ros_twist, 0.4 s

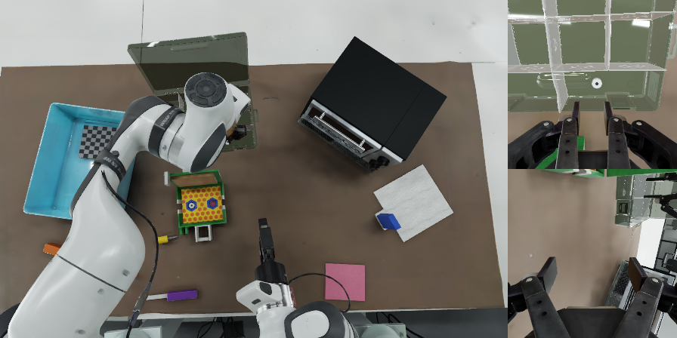R 405 -14 115, 78 10 -62, 62 5 78, 80. L 657 95 89, 0 1 -100, 8 -100 -1, 31. Camera 458 19 877, 14 -1 -99, -1 -100 1

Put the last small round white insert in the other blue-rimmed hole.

right_twist: {linear: {x: -0.001, y: 0.001, z: -0.002}, angular: {x: 0.00, y: 0.00, z: 0.00}}
right_gripper: {position: 0.080}
left_twist: {linear: {x: 0.012, y: -0.006, z: -0.027}, angular: {x: 0.00, y: 0.00, z: 0.03}}
left_gripper: {position: 0.030}
